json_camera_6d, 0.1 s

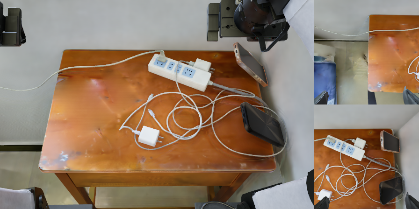R 159 -142 578, 3 3 100, 100 0 -3, 92. L -293 -120 524, -5 8 100, 100 -1 5, 92. Camera 699, 3 -54 -84
{"right": {"position": [0.159, -0.142, 0.578], "rotation": [-0.003, -0.999, 0.033, 0.999, -0.004, -0.034], "gripper": 0.092}, "left": {"position": [-0.293, -0.120, 0.524], "rotation": [-0.015, -0.997, 0.077, 0.999, -0.011, 0.050], "gripper": 0.092}}

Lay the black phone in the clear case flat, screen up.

{"right": {"position": [0.168, -0.151, 0.618], "rotation": [-0.090, -0.995, 0.031, 0.980, -0.094, -0.178], "gripper": 0.092}, "left": {"position": [-0.293, -0.120, 0.524], "rotation": [-0.015, -0.997, 0.077, 0.999, -0.011, 0.050], "gripper": 0.092}}
